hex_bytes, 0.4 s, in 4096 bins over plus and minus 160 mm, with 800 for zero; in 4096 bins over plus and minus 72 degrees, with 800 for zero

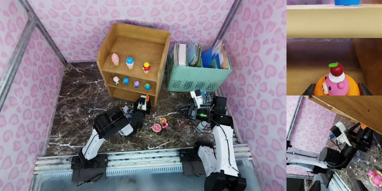R 175 734 313, -90 26 35, 39 84 37, 42. L 3 888 453, 23 6 97, 97 -1 -23, 52. Camera 972, -1 88 47, 100 1 0

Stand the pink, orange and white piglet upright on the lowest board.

80080080080080080089E7597E789281D8287D0E31
